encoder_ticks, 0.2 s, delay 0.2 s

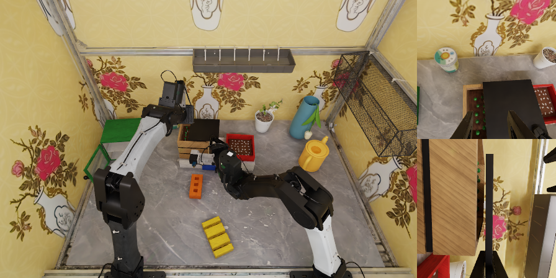R joints 44 122 70 50 28 -89, 471 44 185, 96 28 -3, 3 2 100, 6. L joints -18 112 113 -42 -1 -11, 521 146 276, 72 -21 -66, -16 -98 13, 37. Camera -130 61 894, 65 0 -76, 0 -100 0
2551,3437,2845,2618,2370,1031,6,1848,3319,3332,1569,2036,1923,37

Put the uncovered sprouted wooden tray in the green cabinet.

2534,3289,2788,2535,2360,1044,0,1848,3319,3332,1569,2036,1923,37
